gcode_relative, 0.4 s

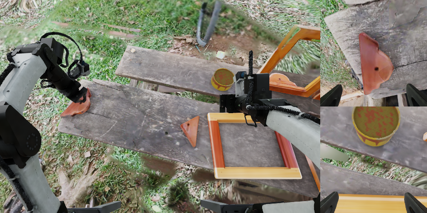R 408 -297 80, 54 -3 -84, 0 -100 3, 94. L 453 345 86, 5 -1 -100, -56 -83 -2, 94. Camera 93 2 699, 43 -1 -90, -2 -100 0

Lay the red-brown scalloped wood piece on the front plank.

T1 G91 G1 X32.7 Y-7.0 Z-37.6 A0.4 B-5.4 C-1.7 S94.0
T2 G91 G1 X-0.3 Y0.2 Z0.1 A0.0 B-0.1 C0.0 S94.0
